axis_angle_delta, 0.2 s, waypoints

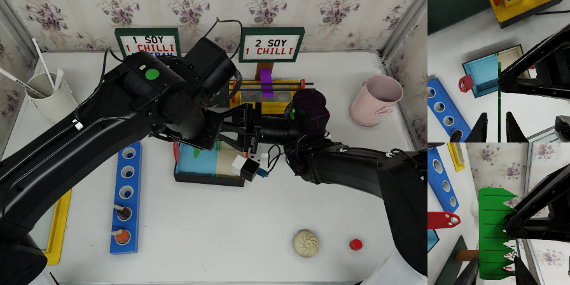R 344 -14 190, 12 99 -3, 7 2 100, 37. L 309 19 214, 30 -17 -94, -40 -92 4, 20. Camera 8 -9 717, 49 0 -87, 0 -100 0

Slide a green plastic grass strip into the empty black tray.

right position: 0.0 0.0 -0.1; rotation: 0.67 0.63 0.40 0.2; gripper: 3.2
left position: 0.8 -1.0 -1.6; rotation: -0.69 0.19 -0.70 1.4; gripper: 2.0
